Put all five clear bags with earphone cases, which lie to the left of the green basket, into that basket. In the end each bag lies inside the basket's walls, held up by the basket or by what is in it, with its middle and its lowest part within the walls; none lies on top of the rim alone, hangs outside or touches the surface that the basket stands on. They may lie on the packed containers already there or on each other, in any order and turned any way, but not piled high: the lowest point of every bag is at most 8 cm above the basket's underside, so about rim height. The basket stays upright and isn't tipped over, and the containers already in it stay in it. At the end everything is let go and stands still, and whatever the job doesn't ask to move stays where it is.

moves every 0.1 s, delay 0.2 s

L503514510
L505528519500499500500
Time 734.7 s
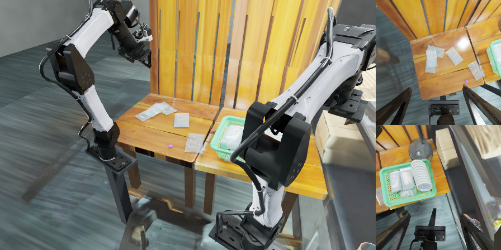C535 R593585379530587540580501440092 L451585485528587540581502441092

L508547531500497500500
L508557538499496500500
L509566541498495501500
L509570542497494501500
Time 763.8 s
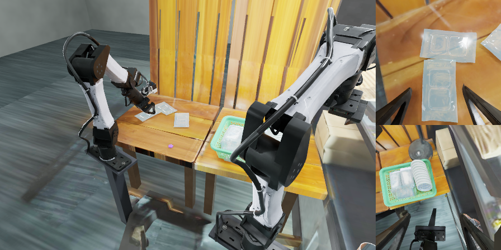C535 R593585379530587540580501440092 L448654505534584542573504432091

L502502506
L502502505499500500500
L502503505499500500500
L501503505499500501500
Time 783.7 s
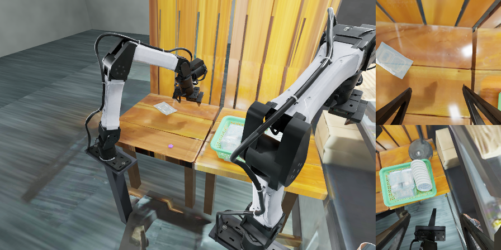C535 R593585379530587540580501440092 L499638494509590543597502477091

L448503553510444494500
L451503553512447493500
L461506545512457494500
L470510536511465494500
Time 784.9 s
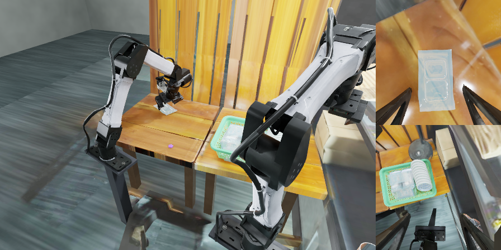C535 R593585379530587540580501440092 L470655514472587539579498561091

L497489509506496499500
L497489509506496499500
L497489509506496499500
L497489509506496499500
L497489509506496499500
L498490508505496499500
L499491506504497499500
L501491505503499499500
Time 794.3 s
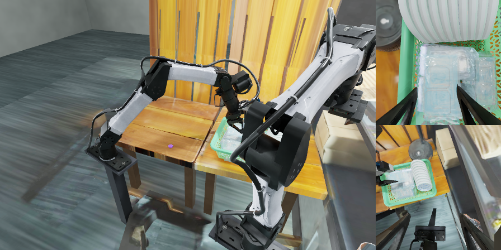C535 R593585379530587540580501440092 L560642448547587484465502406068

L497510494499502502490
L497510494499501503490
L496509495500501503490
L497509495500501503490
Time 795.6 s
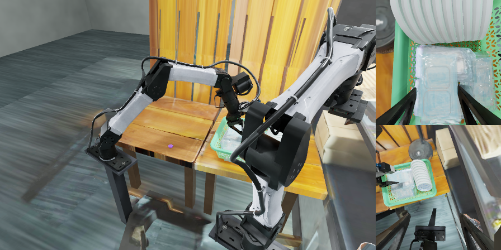C535 R593585379530587540580501440092 L560644446545587482463499407077

L506485505501499496500
L506479506501499496500
L503463507501499496500
L501447509502499495500
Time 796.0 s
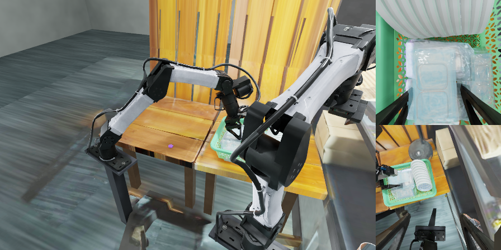C535 R593585379530587540580501440092 L558646444541589480462497408083

L494434514502499493500
L486426518502499493500
L478428521502499492500
L476426527503499488500
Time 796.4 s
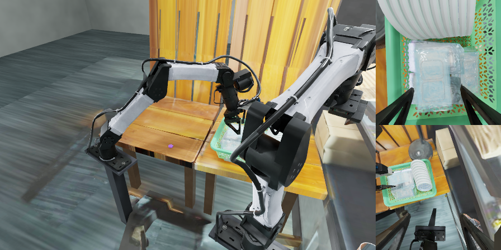C535 R593585379530587540580501440092 L554639443536591479461494408083

L476434525503498487500
L475447519502499490500
L484463512501500493500
L492473508501500494500
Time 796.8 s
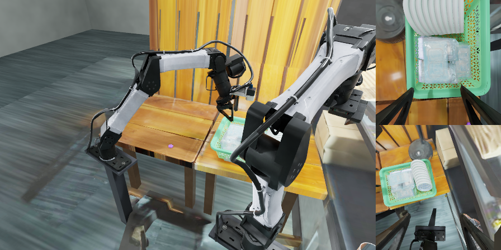C535 R593585379530587540580501440092 L547625449540590480462496408083

L494477506501499495500
L495477506501499495500
L496476507501498494500
L496475507501498494500
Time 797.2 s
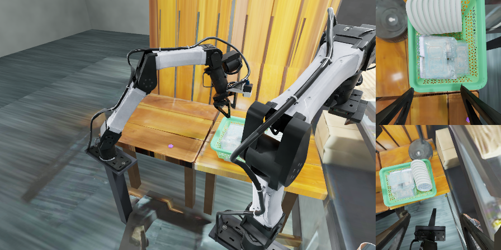C535 R593585379530587540580501440092 L545624450540589480461497408083

L496475507501498494500
L497473507501498493500
L497473507501498493500
L497472507501498493500
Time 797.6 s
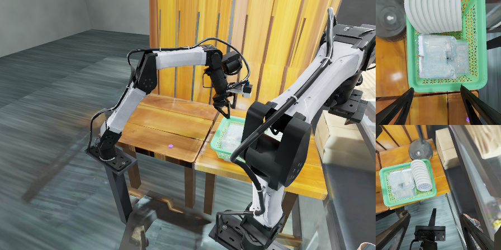C535 R593585379530587540580501440092 L545624449539590480461496408083

L498471507501498493500
L498471507501498493500
L498471508501498493500
L498471508501498493500
L498471508502498493500
L498471508502498493500
L498471508502498493500
L498471508502498493500
L498471508502498493500
L498473507501498493500
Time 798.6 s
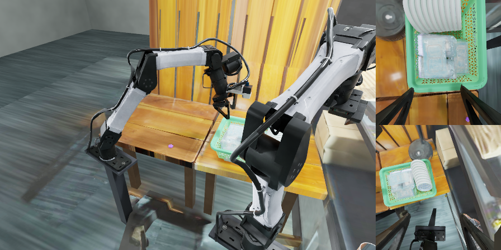C535 R593585379530587540580501440092 L544625449539590479461496408083

L499479505501499495500
L501489502500500497500
L502496500
L502497500
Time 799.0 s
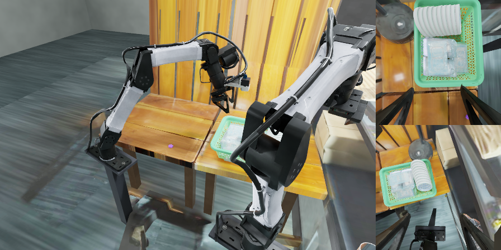C535 R593585379530587540580501440092 L544618451544588481462499407083

L502498500
L502498501
L502498500
L502498500
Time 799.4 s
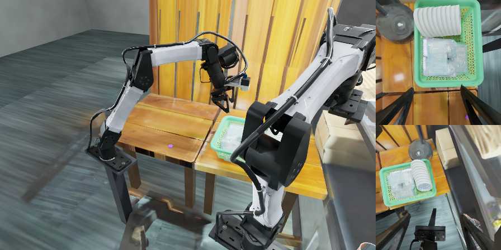C535 R593585379530587540580501440092 L544618451544588481462499407083

L502498500
L502498501
L502498500
L502498501
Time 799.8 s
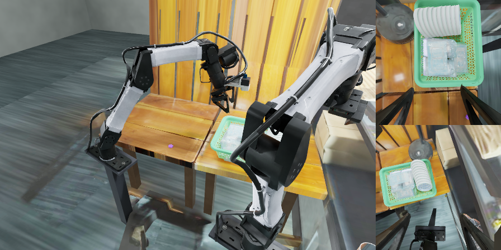C535 R593585379530587540580501440092 L544618451544588481462499407083

L502498501
L502498501
L502498501
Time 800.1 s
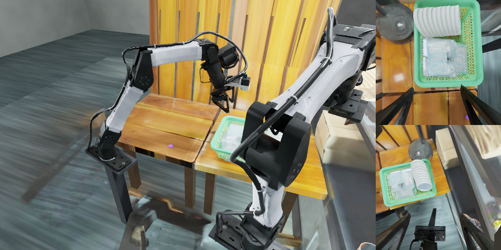C535 R593585379530587540580501440092 L544618451544588481462499408083

done
